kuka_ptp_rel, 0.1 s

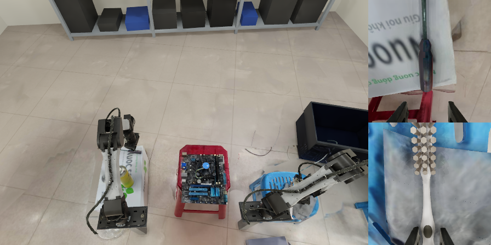R joints -70 133 38 5 1 -50, 81 -534 288, -1 -1 -100, -34 -94 1, 24. L joints 4 152 97 -35 0 -76, 438 340 297, -1 0 -100, 98 -18 -1, 45. Camera -162 30 1423, 56 0 -83, -4 -100 -2

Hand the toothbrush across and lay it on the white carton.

R: PTP_REL {A1 0.10, A2 -0.09, A3 0.17, A4 -0.43, A5 0.04, A6 0.20}
R: GRIP(11.3)
L: PTP_REL {A1 -0.03, A2 0.05, A3 -0.02, A4 0.01, A5 0.01, A6 -0.02}
L: GRIP(46.3)
